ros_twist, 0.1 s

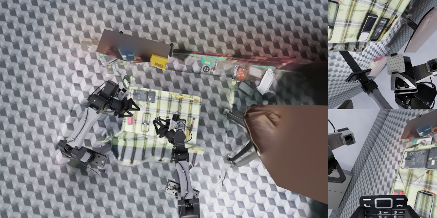R 363 -15 200, 39 86 -31, 40 -47 -79, 44. L 367 118 246, 0 -80 -60, 61 -48 63, 65. Camera 380 -46 1331, 5 2 -100, 35 -94 0

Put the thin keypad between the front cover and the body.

right_twist: {linear: {x: -0.013, y: -0.002, z: -0.077}, angular: {x: -0.66, y: 0.27, z: -0.01}}
right_gripper: {position: 0.041}
left_twist: {linear: {x: -0.042, y: 0.108, z: -0.016}, angular: {x: 0.51, y: -0.40, z: -0.24}}
left_gripper: {position: 0.071}
